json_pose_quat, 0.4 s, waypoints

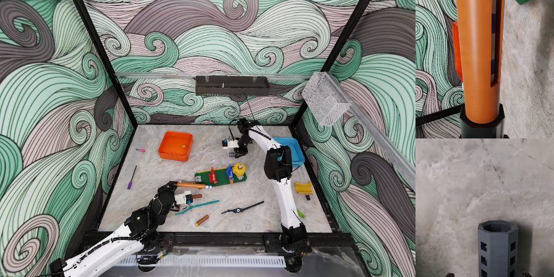R 467 -120 38, -1 25 -97, 100 0 -1, 49. L 213 225 132, 91 -6 -41, -41 3 -91, 26. Camera -135 54 887, 65 0 -76, 1 -100 1
{"right": {"position": [0.467, -0.120, 0.038], "rotation": [0.092, -0.704, -0.699, -0.086], "gripper": 0.049}, "left": {"position": [0.213, 0.225, 0.132], "rotation": [0.369, -0.572, 0.616, -0.396], "gripper": 0.026}}

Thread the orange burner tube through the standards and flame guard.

{"right": {"position": [0.473, -0.114, 0.017], "rotation": [0.074, -0.708, -0.697, -0.088], "gripper": 0.050}, "left": {"position": [0.213, 0.224, 0.133], "rotation": [0.369, -0.577, 0.613, -0.395], "gripper": 0.000}}
